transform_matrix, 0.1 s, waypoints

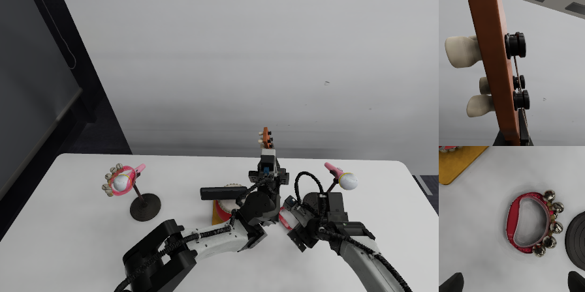R 270 -217 101, 45 17 -88, 66 -73 19, 93. L 372 -89 362, 94 -10 32, -17 -97 18, 10. Camera -50 38 840, 67 2 -74, 3 -100 0
right matrix: 0.607 0.657 0.448 0.270 0.662 -0.729 0.173 -0.217 0.440 0.192 -0.877 0.101; gripper: 0.093
left matrix: -0.291 -0.169 0.941 0.372 0.228 -0.968 -0.104 -0.089 0.929 0.185 0.321 0.362; gripper: 0.010

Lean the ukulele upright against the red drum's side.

right matrix: 0.649 0.622 0.439 0.270 0.624 -0.765 0.160 -0.213 0.435 0.170 -0.884 0.085; gripper: 0.094
left matrix: -0.163 -0.117 0.980 0.372 0.207 -0.975 -0.082 -0.089 0.965 0.189 0.183 0.307; gripper: 0.000
